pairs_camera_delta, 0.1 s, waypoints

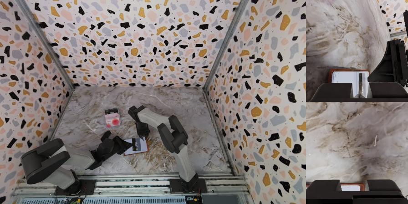R -56 244 902, 2 62 78, 97 -19 13, 11. L -136 273 864, 55 -24 80, 55 -62 -56, 1. Camera 870, 2 -64 -77

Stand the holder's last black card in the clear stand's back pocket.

R: position x=+5 y=+1 z=+2 rotation rx=-0.8 ry=+0.9 rz=-0.7 grip=+1 | L: position x=-29 y=+6 z=-6 rotation rx=+0.4 ry=-1.3 rz=+0.2 grip=-1
